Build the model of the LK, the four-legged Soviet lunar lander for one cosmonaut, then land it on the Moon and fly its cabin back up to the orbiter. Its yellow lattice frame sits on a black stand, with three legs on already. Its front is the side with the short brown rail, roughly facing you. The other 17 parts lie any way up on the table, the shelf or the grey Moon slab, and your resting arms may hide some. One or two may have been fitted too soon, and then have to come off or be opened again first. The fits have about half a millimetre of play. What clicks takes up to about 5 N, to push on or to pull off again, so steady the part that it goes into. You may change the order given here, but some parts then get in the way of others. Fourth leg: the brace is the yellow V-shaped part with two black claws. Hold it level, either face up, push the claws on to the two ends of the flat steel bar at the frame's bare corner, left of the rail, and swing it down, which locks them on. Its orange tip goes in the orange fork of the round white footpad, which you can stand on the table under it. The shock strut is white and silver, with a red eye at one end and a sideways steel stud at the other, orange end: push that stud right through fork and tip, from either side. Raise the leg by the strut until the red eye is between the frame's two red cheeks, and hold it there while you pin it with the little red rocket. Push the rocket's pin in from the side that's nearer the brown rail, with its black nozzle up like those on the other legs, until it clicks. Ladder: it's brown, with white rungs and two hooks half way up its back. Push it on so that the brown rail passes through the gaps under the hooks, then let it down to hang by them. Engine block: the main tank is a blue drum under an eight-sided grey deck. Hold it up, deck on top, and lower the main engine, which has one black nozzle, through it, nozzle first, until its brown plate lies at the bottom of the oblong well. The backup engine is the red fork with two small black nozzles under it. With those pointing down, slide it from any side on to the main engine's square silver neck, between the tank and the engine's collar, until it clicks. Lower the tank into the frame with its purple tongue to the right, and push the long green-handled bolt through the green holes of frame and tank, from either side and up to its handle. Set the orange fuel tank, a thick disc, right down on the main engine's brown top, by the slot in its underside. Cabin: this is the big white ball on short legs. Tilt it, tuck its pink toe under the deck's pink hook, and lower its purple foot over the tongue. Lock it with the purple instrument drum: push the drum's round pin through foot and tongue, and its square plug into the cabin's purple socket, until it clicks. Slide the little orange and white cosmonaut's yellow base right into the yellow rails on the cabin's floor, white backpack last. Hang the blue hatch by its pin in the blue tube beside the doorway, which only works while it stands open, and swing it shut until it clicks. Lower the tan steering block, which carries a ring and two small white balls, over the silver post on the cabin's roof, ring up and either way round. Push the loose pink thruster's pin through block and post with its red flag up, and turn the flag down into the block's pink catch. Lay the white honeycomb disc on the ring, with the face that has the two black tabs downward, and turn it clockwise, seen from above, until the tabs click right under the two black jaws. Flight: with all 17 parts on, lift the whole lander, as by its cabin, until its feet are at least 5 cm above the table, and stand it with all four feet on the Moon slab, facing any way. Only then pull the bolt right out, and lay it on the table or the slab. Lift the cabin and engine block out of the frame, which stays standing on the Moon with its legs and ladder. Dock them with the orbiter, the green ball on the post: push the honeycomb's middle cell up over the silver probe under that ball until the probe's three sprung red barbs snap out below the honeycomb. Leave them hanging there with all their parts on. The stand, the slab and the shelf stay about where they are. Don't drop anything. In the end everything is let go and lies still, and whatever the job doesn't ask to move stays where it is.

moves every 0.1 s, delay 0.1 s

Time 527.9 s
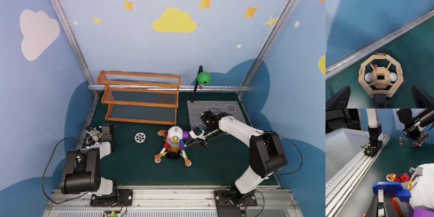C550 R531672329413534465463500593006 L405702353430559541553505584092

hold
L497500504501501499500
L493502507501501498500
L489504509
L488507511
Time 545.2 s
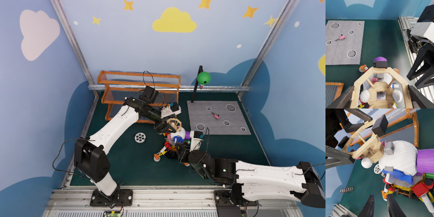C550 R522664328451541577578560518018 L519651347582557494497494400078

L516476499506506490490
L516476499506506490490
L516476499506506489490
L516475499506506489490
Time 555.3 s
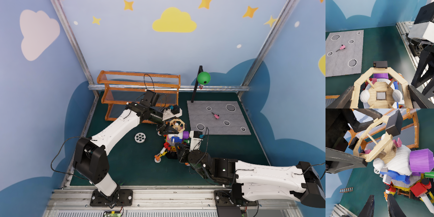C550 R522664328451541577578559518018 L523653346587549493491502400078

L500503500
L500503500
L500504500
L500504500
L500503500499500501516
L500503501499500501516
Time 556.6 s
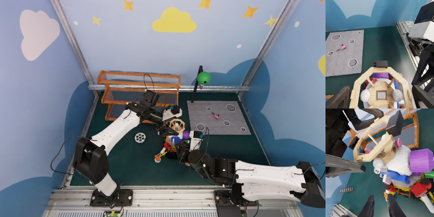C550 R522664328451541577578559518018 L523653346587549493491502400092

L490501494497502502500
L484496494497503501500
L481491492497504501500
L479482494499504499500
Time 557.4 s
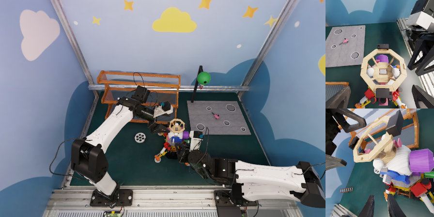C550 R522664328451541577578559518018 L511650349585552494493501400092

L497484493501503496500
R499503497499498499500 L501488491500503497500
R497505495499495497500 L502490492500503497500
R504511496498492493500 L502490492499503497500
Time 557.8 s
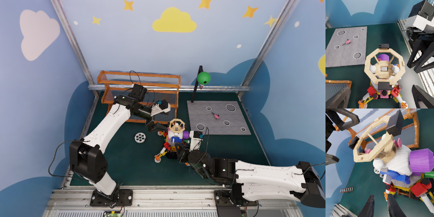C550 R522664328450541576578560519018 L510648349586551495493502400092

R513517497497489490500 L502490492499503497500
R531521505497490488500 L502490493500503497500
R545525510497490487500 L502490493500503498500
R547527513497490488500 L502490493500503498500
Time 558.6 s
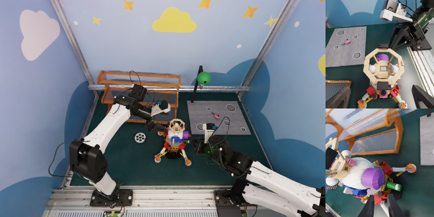C550 R546672341453550572585549521018 L510648349586551495493502400092

R529519524506485495500 L502490494500502497500
R531516530509486496500 L502490494500502497500
R532513535512486497500 L502490494500502497500
R539518540511488497500 L502490494500502497500
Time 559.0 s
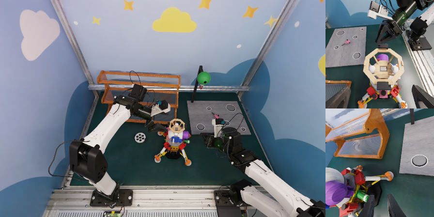C550 R563677353455550574587544523018 L510648349586551495493502400092

R544524542509490497500 L502490494500503497500
R544526542508490498500 L502490494500503497500
R541522542509490499500 L502490494499502497500
R538515546511490500505 L502490494499502498500
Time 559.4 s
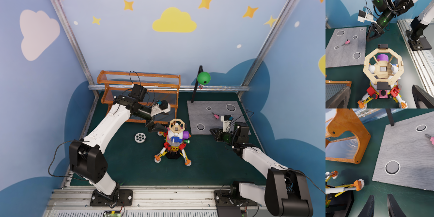C550 R582693366457554572588543520018 L510648349586551495492502400092

R538511550512490500505 L502490494499502498500
R541513553511492500505 L502491494499502498500
R543518554509493500500 L502490494500502497500
R540519552508495500500 L502490495500502497500
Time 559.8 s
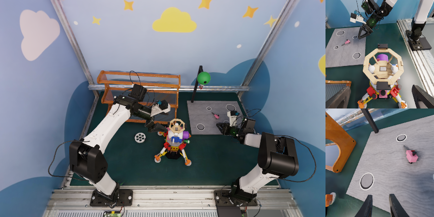C550 R599700384456550574587542524025 L510648349586551494492502400092

R535520550506497500500 L502490495500502497500
R514517536505496501500 L502490495500502497500
R496515525503494502500 L502490495500502497500
R488509510501494502500 L502490495500502497500
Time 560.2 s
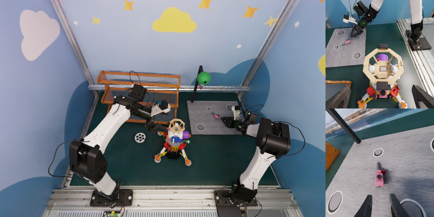C550 R610707399457547577588540525025 L510648349586551494492502400092

R488505503501495502500 L502491495500502498500
R488501499501496502500 L501492496
R489502498500496502500 L501494497
R489503498500496502500 L501497497
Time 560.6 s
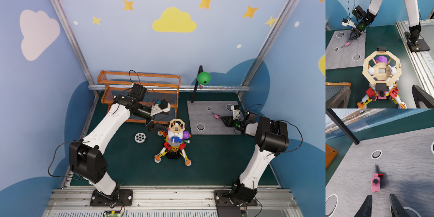C550 R609707400456547577588540526025 L510646348587549493492502400092

R489503497500496502500 L501498497
R489503497500496502500 L501498498
R489503497499496502500 L501498498
R489504497499496502500 L501498498
R489504497499496502500 L501498498
R489503497499496502500 L501498498
R489504497499496502500 L501498498
R489504497499496502500 L501499498
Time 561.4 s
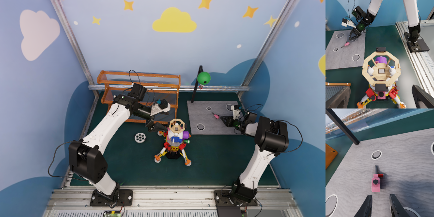C550 R609707400456546577588540526025 L510646348587549493491502400092

R489504497499496502500 L500500499
R488504497499496502500
R489504497499496502500
R490504497499496502500
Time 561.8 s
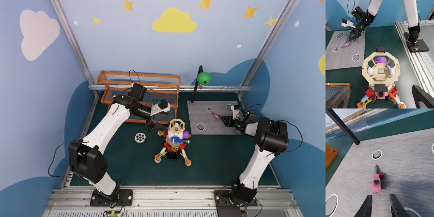C550 R609707400455546577588540527025 L510646348587549493491501400092

R492504497499497502500
R493504497499497502500
R493504497499498502500
R493504497499498502500
R493504497499498502500
R493504497499498502500
R493504497499498502500
R494504497499498502500
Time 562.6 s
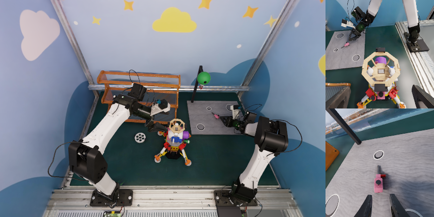C550 R608707400454546576587540528025 L510646348587549493491502400092

R495504497
R497504497
R498504498
R498504498
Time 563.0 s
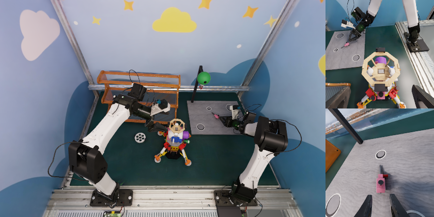C550 R607707400453545576586541529025 L510646348587549493491502400092

R499503498
R499502498
R499502498
R499502498
R499502498
R499502498
R499502498
R499502498
R499502498
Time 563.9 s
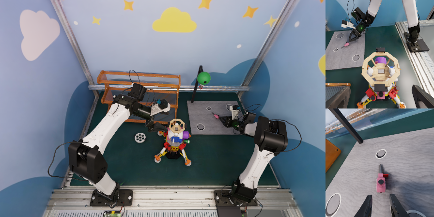C550 R607708400453546575586541529025 L510646348587549493491502400092

hold
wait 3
R498502505
R496505510500500501500
R494506514
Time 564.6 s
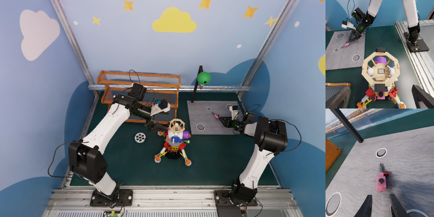C550 R606709400452546575586542529025 L510646348587549493491502400092

R496504516
R499498517
R503495514503502499500
R503496513503502499500
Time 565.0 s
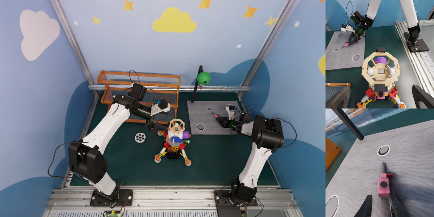C550 R603712402450546573584544530025 L510646348587549493491502400092

R503498513502502499500
R501499514
R500499514
R502498512502502498500
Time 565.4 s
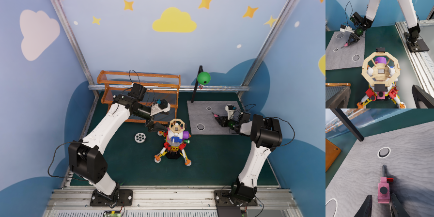C550 R601713404449545573584545531025 L510646348587549493491502400092

R504498509501502498500
R506498508501502498500
R506498507501502498500
R506498507501502498500
R506498507500502498500
R506498507500502498500
R506498507500502498500
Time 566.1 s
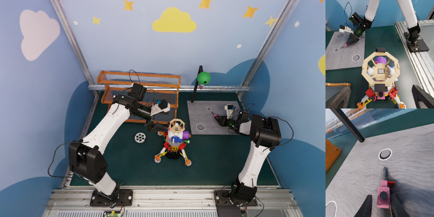C550 R601712405449544574584544531025 L510646348587549493491502400092

R506499506500503498500
R505500505500503498500
R505500504
R504499504
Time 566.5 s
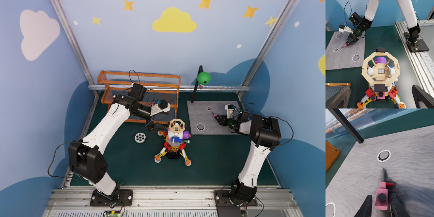C550 R602712405450545574585544531025 L510646348587549493491502400092

R503499503
R503499503
R503499503
R503499503
R503499503
R503499503
R502499503
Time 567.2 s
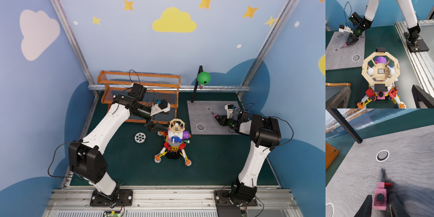C550 R602713405451545575585543530025 L510646348587549493491502400092

R501499502
R501499502
R501499502
R501499502
R501499502
R501499502
hold
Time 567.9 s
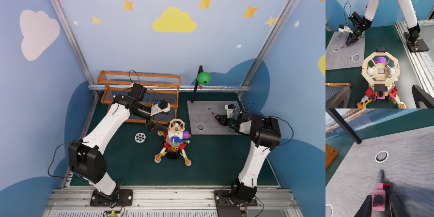C550 R602712406452545575585543529025 L510646348587549493491502400092

hold
hold
hold
R500500499500500500480
R500500499500500500480
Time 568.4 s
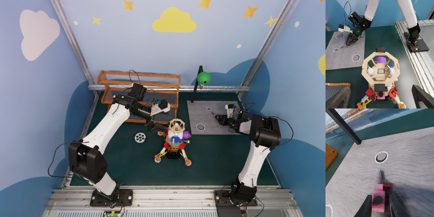C550 R602712406452545575585543530016 L510646348587549493491502400092

R500500500500500500490
R500500499500500500491
R500500499500500500491
hold
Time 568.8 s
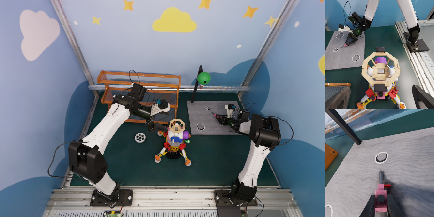C550 R603712406452545575585543530015 L510646348587549493491502400092

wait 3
R500493500501499499490
R500487501503498498490
R496468500512495493490
R493450498521492488490
R483439485531488483490
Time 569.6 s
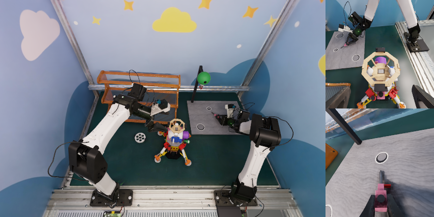C550 R602710406452544576586539532015 L510646348587549493491502400092

R473433474538485480490
R466439464541482478490
R463444461542481477490
R464446460543481476490
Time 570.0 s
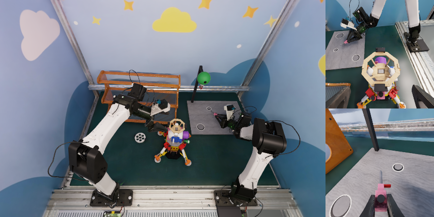C550 R594698395447530580585512552015 L510646348587549493491502400092

R464446459544481476490
R464448458544481475490
R463451457544482475490
R464455456543482476490
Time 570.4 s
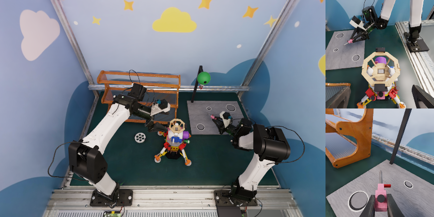C550 R583688383438514577573475563015 L510646348587549493491502400092

R464458455542482476490
R465461455541482477490
R465465454540483477490
R465469454538483477490
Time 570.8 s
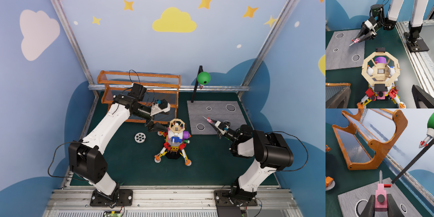C550 R573678370427503568553440559015 L510646348587549493491502400092

R466473454536483477490
R467475456535483477490
R467480457533484477490
R467484458531485478490
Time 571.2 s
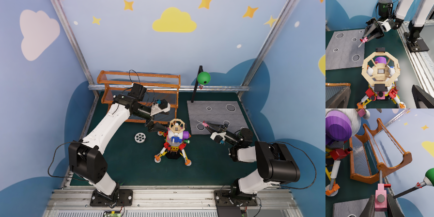C550 R562668358416497555528412538015 L510646348587549493491502400092

R467485458530486479490
R468480464530488483490
R469475469529490486490
R473487481518492491490
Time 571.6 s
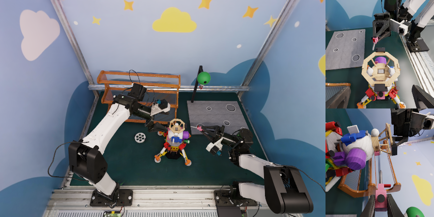C550 R550660345408497540507401509015 L510646348587549493491502400092

R476497490510494494490
R486504500503498496490
R494505503
R500499504
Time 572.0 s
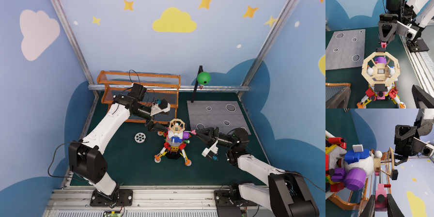C550 R544660342405499533502400502015 L510646348587549493491502400092

R501497503
R501496502
R501496502
R501496502
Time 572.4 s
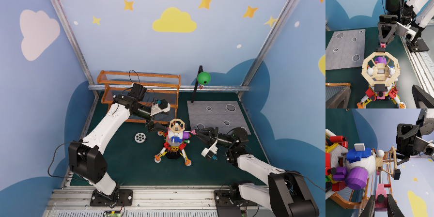C550 R544660342406500533501400502015 L510646348587549493491502400092

R501495502
R501495502
R501495502
R501495502
R501495502
R501496501
R501497500
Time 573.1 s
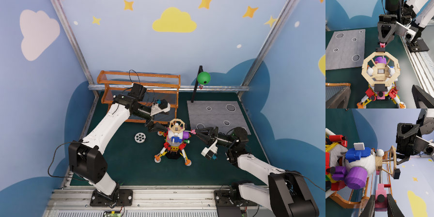C550 R544660343406500534501400501015 L510646348587549493491502400092

R500497500
hold
hold
hold
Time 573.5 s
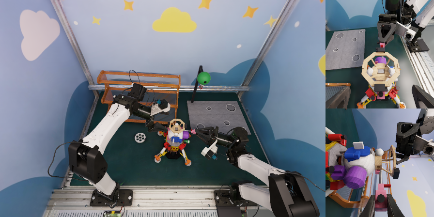C550 R544659343406500534501400501015 L510646348587549493491502400092

hold
hold
hold
hold
hold
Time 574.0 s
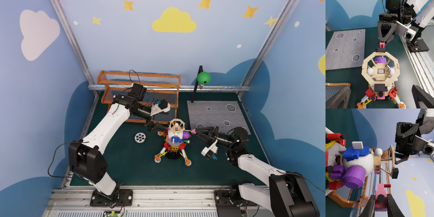C550 R544659343406499534501400500015 L510646348587549493491502400092

hold
R498501502
R496502504501500500490
R495502505
R495504505
R494504505
R494504504
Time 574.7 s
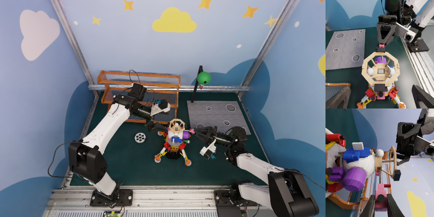C550 R542660344406500534501400501015 L510646348587549493491502400092

R497503504
R499501503
R500500503
R500500502
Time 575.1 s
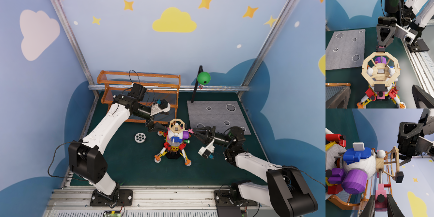C550 R541660344406499534501400500015 L510646348587549493491502400092

R500501502
hold
hold
hold
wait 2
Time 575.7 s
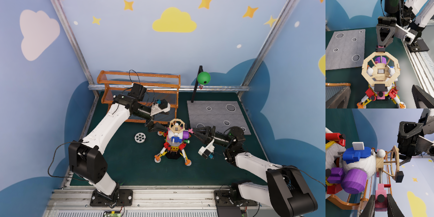C550 R541661345406499534501400500015 L510646348587549493491502400092

hold
hold
hold
hold
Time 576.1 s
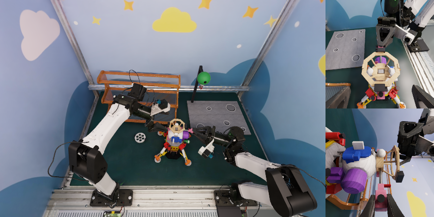C550 R541660345406499534501400499015 L510646348587549493491502400092

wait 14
R497500501
R494500502
R492500502
R491499502
R493498502
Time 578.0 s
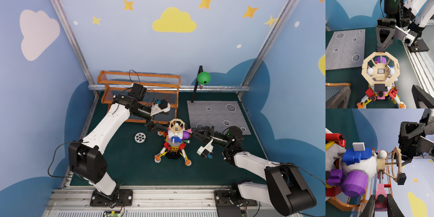C550 R539661345406500534501400500015 L510646348587549493491502400092

R493497501
R492498500
R493498500
R495499501
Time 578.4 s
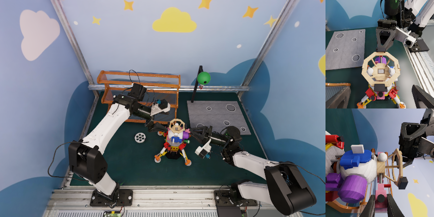C550 R537661345406499534501400500015 L510646348587549493491502400092

R497499501
R498499501
hold
hold
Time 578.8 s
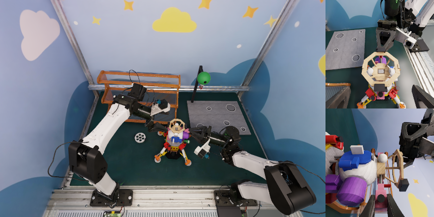C550 R537661345406499534501400500015 L510646348587549493491502400092

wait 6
R498498500
R496498501
R494498501
R493500501
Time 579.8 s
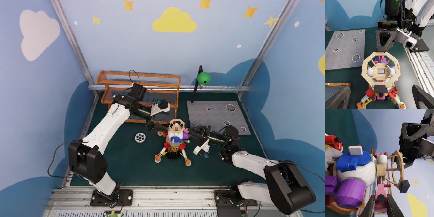C550 R535661345406499534500400500015 L510646348587549493491502400092

R493499501
R493498501
R493499500
R493499500500500501490
